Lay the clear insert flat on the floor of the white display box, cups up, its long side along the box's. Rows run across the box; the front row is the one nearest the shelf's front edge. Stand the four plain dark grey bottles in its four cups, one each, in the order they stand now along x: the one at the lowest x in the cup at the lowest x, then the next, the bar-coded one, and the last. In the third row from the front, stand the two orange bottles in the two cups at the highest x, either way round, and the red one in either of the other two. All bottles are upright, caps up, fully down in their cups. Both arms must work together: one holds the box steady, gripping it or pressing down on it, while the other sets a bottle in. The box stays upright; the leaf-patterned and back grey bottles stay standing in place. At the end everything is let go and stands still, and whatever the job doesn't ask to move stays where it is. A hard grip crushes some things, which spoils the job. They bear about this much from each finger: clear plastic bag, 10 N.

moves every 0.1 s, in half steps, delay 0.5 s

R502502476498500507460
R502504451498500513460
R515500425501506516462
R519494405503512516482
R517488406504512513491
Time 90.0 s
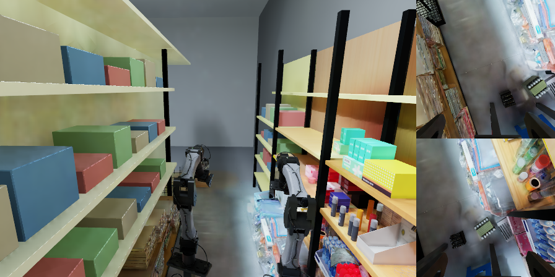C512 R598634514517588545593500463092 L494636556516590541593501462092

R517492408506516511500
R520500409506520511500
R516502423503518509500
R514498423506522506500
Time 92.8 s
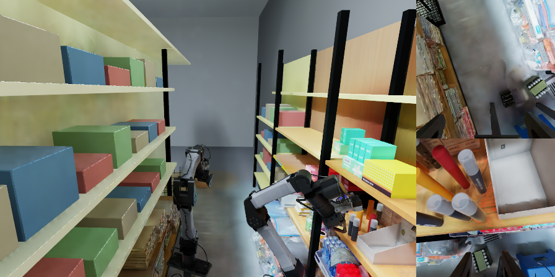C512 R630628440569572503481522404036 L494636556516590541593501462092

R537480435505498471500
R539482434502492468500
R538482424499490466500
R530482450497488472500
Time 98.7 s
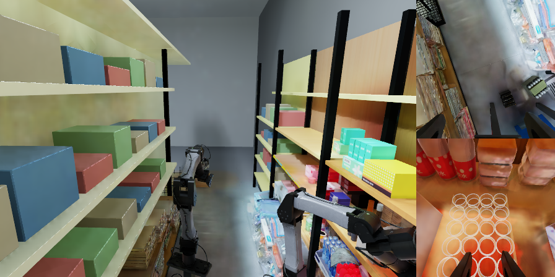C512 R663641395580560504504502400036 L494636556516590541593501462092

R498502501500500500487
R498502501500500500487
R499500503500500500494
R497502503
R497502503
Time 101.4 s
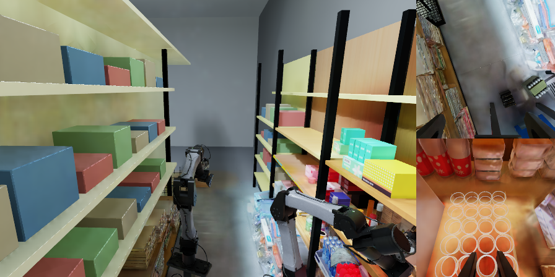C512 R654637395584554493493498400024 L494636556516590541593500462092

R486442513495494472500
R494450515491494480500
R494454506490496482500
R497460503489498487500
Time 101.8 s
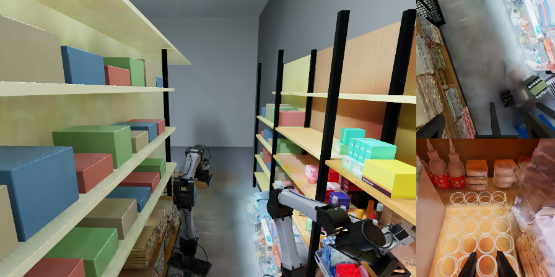C512 R645630393591539488486501401024 L494636556516590541593500462092

R500466500490496489500
R504468499488496489500
R503470497488496489500
R503470497489496491500
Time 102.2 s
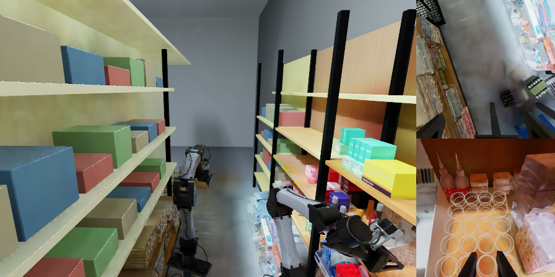C512 R642626396594532488486504401024 L494636556516590541593500462092

R503468497489496491500
R503470497489496491500
R501474497489498493500
R501480497492500496500
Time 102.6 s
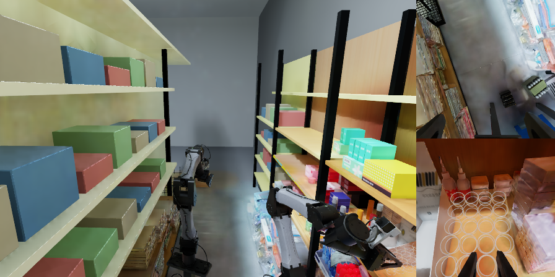C512 R642626396594531488486505401024 L494636556516590541593500462092

R499486498
R500490500
R500492500
R500494500
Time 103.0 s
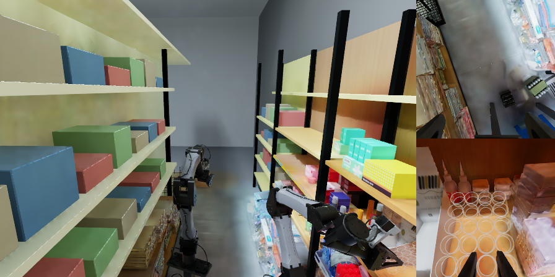C512 R642624396595527489487502401024 L494636556516590541593500462092

hold
hold
hold
hold
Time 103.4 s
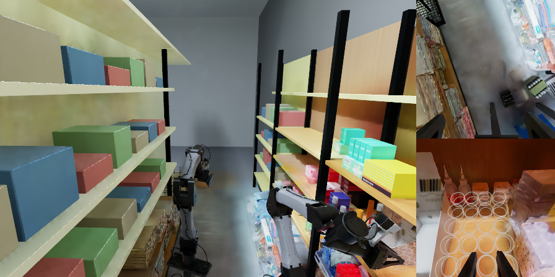C512 R642622395596526488487501401024 L494636556516590541593500462092

hold
R498490520513502496500
R496480537525504492500
R496478558520504491500
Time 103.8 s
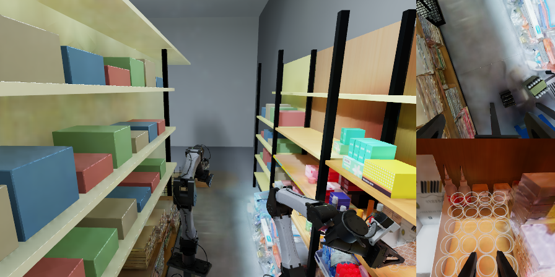C512 R642622395596526488487500401024 L494636556516590541593500462092

R500486568513502494500
R506502574509498495500
R510524568512498498500
R510536535516500503500
R512538523516500505500
R513536519515498506500
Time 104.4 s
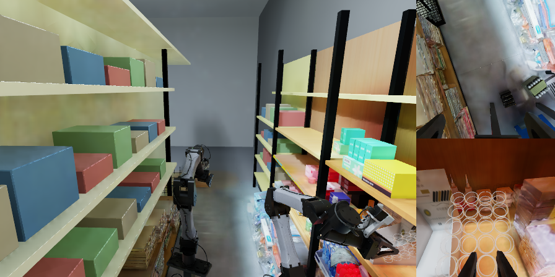C512 R641615404597521487486504401024 L494636556516590541593500462092

R516542522517496507500
R513540519515498508500
R510536511513500506500
R511534507511500507500
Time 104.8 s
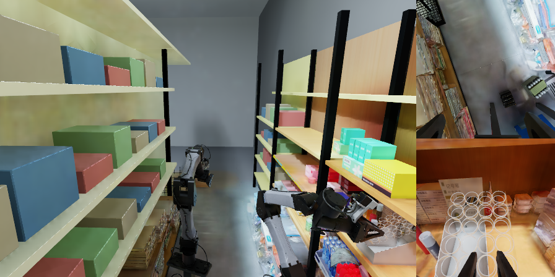C512 R642614416598518492491505401024 L494636556516590541593500462092

R511538502511498507500
R511536502511498507500
R513538500511498509500
R511536502511496507500
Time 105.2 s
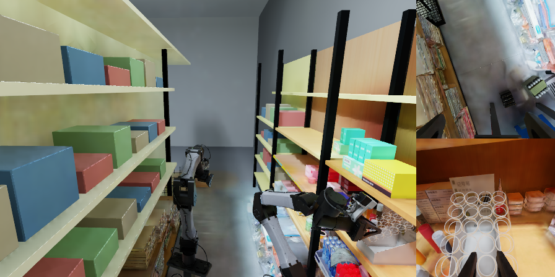C512 R644615422598519497496509401024 L494636556516590541593500462092

R511534502509496508500
R510534499509500508500
R509534497509500508500
R508534491509502508500
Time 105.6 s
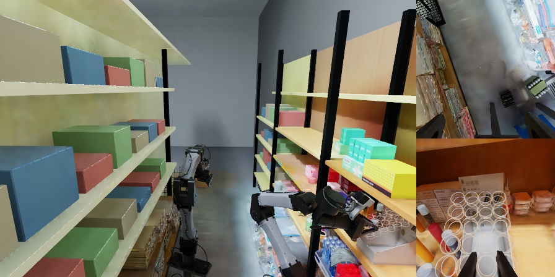C512 R644616425598519501499511401024 L494636556516590541593500462092

R506534487507504508500
R506534487507504508500
R506534487507504508500
R505528490506502506500
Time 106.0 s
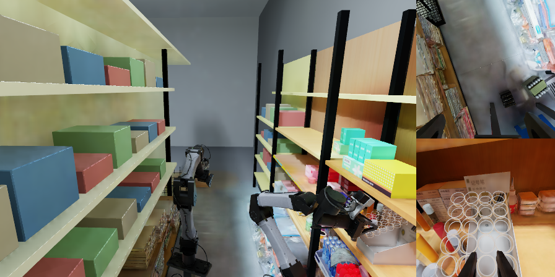C512 R645616427598519504502512401024 L494636556516590541593500462092

R504518492
R503510495
R503506497
R503506497
